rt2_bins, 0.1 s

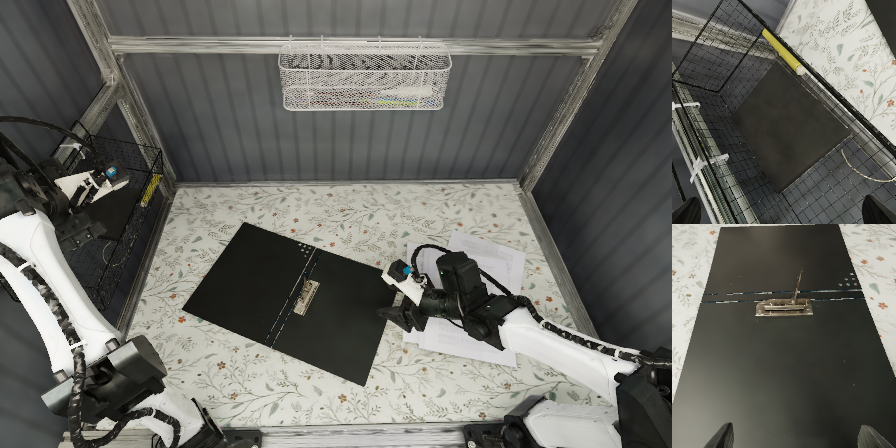R 259 -63 144, 37 75 -55, 89 -45 0, 68. L 322 493 395, 67 16 -72, -58 -49 -65, 92. Camera -120 61 880, 63 -2 -78, -2 -100 0

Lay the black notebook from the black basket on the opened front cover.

0 128 128 128 128 128 128 72 128 130 128 128 128 128 9
